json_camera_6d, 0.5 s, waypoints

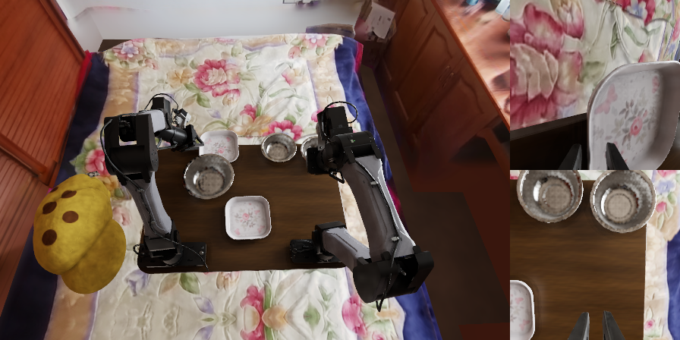R 183 -15 796, -1 12 99, 100 -2 1, 13. L -207 -93 1033, 52 19 83, 83 -33 -45, 21. Camera 890, 1 -48 -87
{"right": {"position": [0.183, -0.015, 0.796], "rotation": [-0.025, -0.992, 0.120, 1.000, -0.024, 0.014], "gripper": 0.013}, "left": {"position": [-0.207, -0.093, 1.033], "rotation": [-0.187, -0.927, 0.326, 0.833, -0.325, -0.447], "gripper": 0.021}}

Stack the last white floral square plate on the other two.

{"right": {"position": [0.183, -0.014, 0.797], "rotation": [-0.025, -0.992, 0.121, 1.000, -0.024, 0.014], "gripper": 0.013}, "left": {"position": [-0.207, -0.092, 1.039], "rotation": [-0.196, -0.928, 0.317, 0.842, -0.324, -0.430], "gripper": 0.022}}
